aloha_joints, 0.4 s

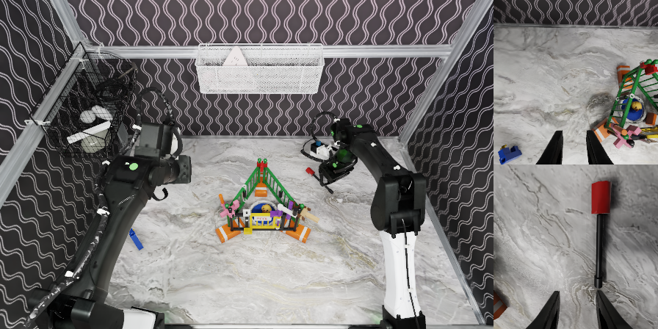R joints 8 136 123 -72 -10 -25, 472 -210 69, 6 18 -98, 55 -83 -12, 36. L joints -11 78 84 -55 -1 -9, 356 237 284, 65 -9 -76, -5 -100 8, 25. Camera -125 56 891, 63 1 -78, 0 -100 -1
[-0.189, 1.369, 1.473, -0.964, -0.023, -0.163, 0.27, 0.140, 2.378, 2.146, -1.263, -0.182, -0.437, 0.39]

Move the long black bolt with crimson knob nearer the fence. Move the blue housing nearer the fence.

[0.127, 1.319, 1.448, -1.403, 0.030, -0.441, 0.28, 0.148, 2.400, 2.127, -1.095, -0.152, -0.469, 0.40]
